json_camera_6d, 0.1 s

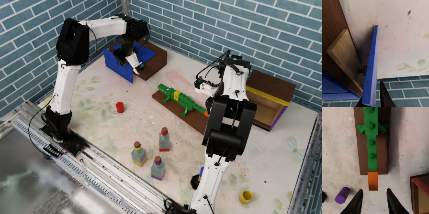R 206 13 875, -12 52 85, 69 -57 45, 40. L -182 -212 1082, -28 41 87, -66 57 -48, 15. Camera 817, 0 -62 -78
{"right": {"position": [0.206, 0.013, 0.875], "rotation": [-0.715, -0.637, 0.287, 0.688, -0.570, 0.450], "gripper": 0.040}, "left": {"position": [-0.182, -0.212, 1.082], "rotation": [0.698, 0.706, -0.114, -0.660, 0.574, -0.484], "gripper": 0.015}}

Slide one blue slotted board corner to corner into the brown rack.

{"right": {"position": [0.206, 0.013, 0.875], "rotation": [-0.716, -0.637, 0.287, 0.688, -0.571, 0.449], "gripper": 0.040}, "left": {"position": [-0.185, -0.211, 1.076], "rotation": [0.706, 0.699, -0.115, -0.661, 0.590, -0.463], "gripper": 0.014}}
